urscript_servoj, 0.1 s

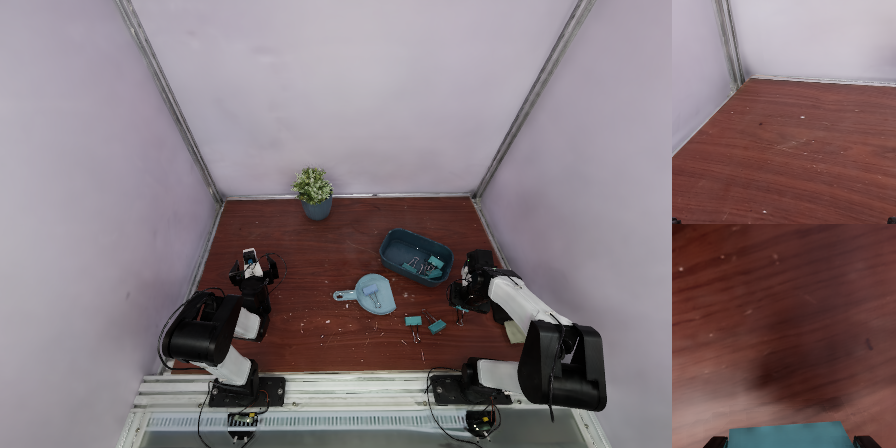R joints -6 75 40 -44 3 9, 232 -340 41, 18 -8 -98, -28 -96 3, 51. L joints -7 90 10 73 -26 2, 354 333 119, 94 32 -12, 31 -95 -9, 87. Camera -122 53 874, 64 1 -77, -1 -100 -1
servoj([-0.1014, 1.3048, 0.7008, -0.7628, 0.0552, 0.1536]) # right
rq_move(104) # right
servoj([-0.1215, 1.5754, 0.1792, 1.2725, -0.4551, 0.0305]) # left
rq_move(0) # left

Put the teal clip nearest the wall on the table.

servoj([-0.1102, 1.3625, 0.6459, -0.6198, 0.0359, 0.1392]) # right
rq_move(119) # right
